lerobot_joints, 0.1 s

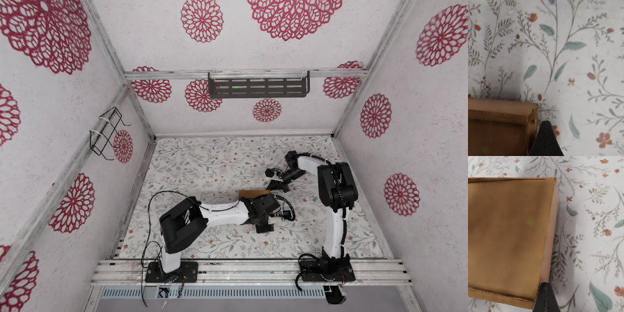R joints 10 124 83 -56 -51 -88, 346 -113 46, -19 75 -64, 98 15 -12, 0. L joints -63 110 69 -23 6 23, 178 -98 42, 10 -44 -89, -99 -5 -9, 0. Camera -126 41 891, 63 1 -78, -1 -100 -2
{"right_j1.pos": 9.8, "right_j2.pos": 123.8, "right_j3.pos": 83.4, "right_j4.pos": -56.4, "right_j5.pos": -50.9, "right_j6.pos": -88.0, "right_grip.pos": 0, "left_j1.pos": -63.0, "left_j2.pos": 109.6, "left_j3.pos": 69.4, "left_j4.pos": -23.3, "left_j5.pos": 6.4, "left_j6.pos": 22.5, "left_grip.pos": 0}

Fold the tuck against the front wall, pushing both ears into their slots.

{"right_j1.pos": 9.6, "right_j2.pos": 125.8, "right_j3.pos": 86.5, "right_j4.pos": -57.9, "right_j5.pos": -51.0, "right_j6.pos": -88.3, "right_grip.pos": 0, "left_j1.pos": -64.4, "left_j2.pos": 108.3, "left_j3.pos": 68.7, "left_j4.pos": -23.0, "left_j5.pos": 4.5, "left_j6.pos": 21.0, "left_grip.pos": 0}
